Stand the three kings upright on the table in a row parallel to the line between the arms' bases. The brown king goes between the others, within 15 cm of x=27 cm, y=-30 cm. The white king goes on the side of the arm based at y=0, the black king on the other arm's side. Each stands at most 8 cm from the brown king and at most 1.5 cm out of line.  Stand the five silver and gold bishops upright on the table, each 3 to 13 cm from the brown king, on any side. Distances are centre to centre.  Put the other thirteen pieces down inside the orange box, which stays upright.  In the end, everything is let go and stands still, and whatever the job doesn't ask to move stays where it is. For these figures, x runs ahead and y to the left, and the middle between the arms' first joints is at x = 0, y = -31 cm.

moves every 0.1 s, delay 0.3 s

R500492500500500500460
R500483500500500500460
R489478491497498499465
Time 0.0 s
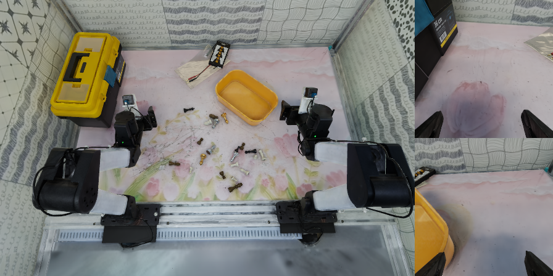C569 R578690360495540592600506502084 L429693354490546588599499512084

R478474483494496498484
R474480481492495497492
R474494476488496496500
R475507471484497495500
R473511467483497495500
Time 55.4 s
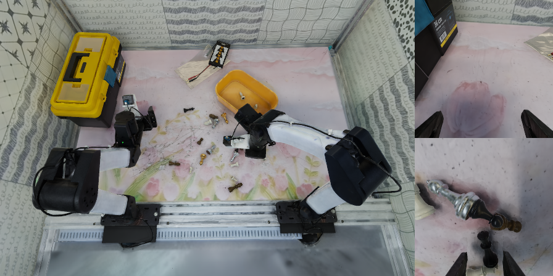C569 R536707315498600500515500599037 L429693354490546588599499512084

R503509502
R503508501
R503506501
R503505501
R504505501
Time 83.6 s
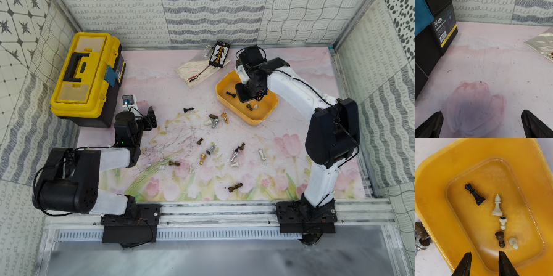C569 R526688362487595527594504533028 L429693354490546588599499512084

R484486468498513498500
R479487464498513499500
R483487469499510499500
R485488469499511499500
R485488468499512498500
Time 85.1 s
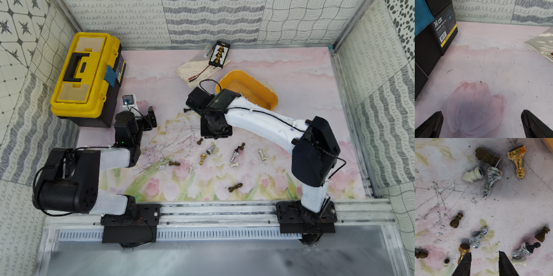C569 R499689325495599513600505500028 L429693354490546588599499512084

R482500469497510498500
R481501469496512498500
R477502465496512498500
R481501470496510498500
R483503470496510498500
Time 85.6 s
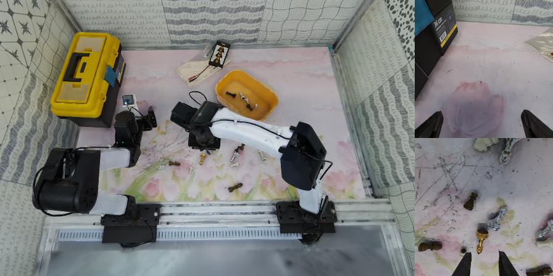C569 R491691314498600509599503488028 L429693354490546588599499512084

R486504473496510497500
R485505474497509497500
R488504477497507497500
R493505482498505497500
R496505487499505498500
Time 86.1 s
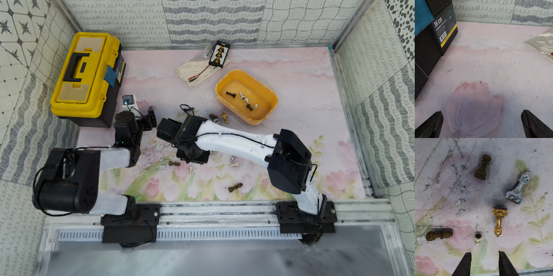C569 R482695303499600504597502478028 L429693354490546588599499512084

R497506490499504498500
R496506490500503498500
R497507490
R499505491
R500505493
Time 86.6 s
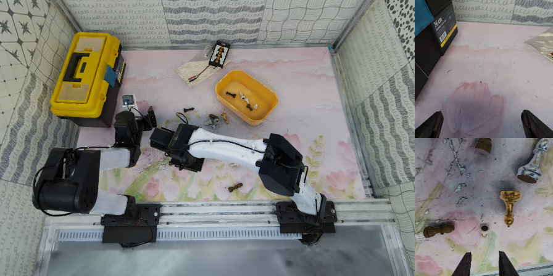C569 R479698299499600501596501472028 L429693354490546588599499512084

R502507495
R504510495
R505509494499500497500
R504506495499500497500
R503502495
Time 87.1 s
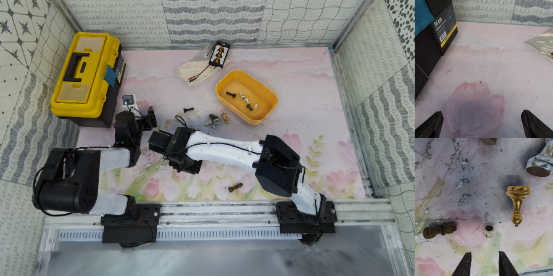C569 R477700298498600501596502471028 L429693354490546588599499512084

R504501496500499497500
R504501496501499497500
R504501496501499497500
R504501496501499497500
R505501496500499496500
R506501496500499496500
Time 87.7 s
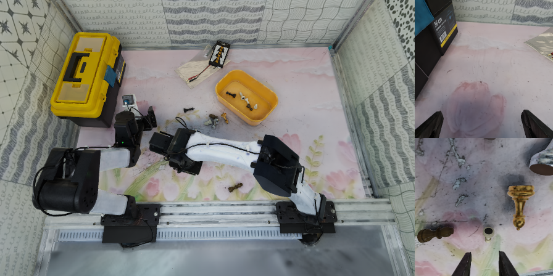C569 R477702298498600501596502471028 L429693354490546588599499512084

R506501496500500496500
R505500496501500496500
R505499496501500497500
R505499496500499497500
R506499497500499497500
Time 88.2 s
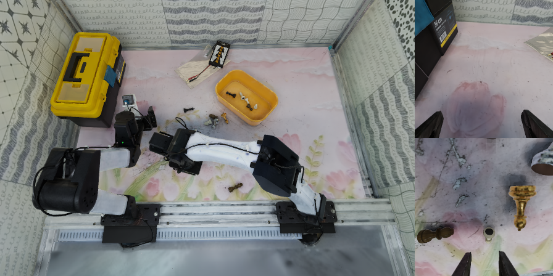C569 R477702298498600501596502471028 L429693354490546588599499512084

R506499497501499497500
R506499497501499497500
R506499497501499497500
R505499498501499497500
R504498498501499497500
R504498498501499497500
R504498499
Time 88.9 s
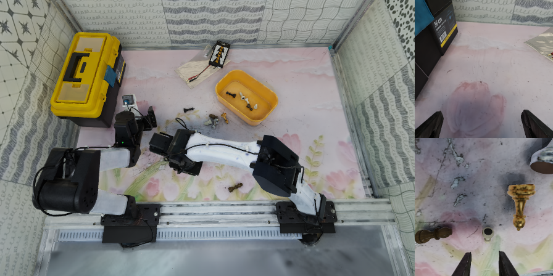C569 R477702297499600500596501471028 L429693354490546588599499512084

R504498499
R504498499
R503498499
R503498499
R503498499
R503505500501501498500
R503510500501502498500
R502514501501502498500
R502516501501503498500
R500513502
R500511502
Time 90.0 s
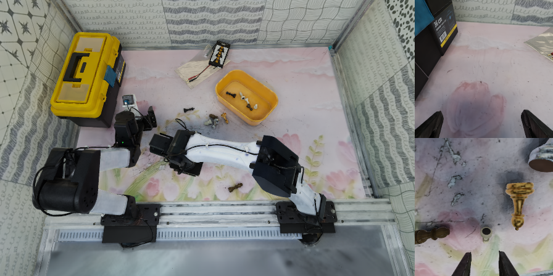C569 R478704297500600500595500470028 L429693354490546588599499512084

R500510502
R501511502
R502510502
R501509502
R501508502
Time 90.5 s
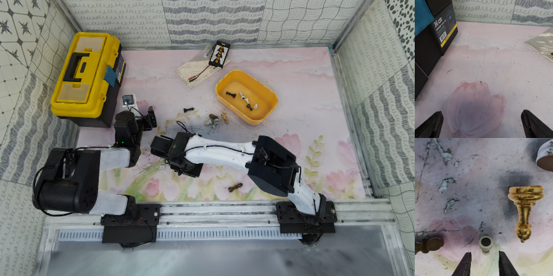C569 R478707296500600500595500469028 L429693354490546588599499512084

R501506502
R502505501
R502504501
R502504501
R502504501
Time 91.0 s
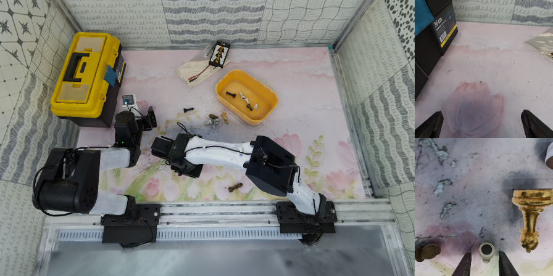C569 R477709297500600500595500469028 L429693354490546588599499512084

R502504501
R502504501
R502503501
R502502501
hold
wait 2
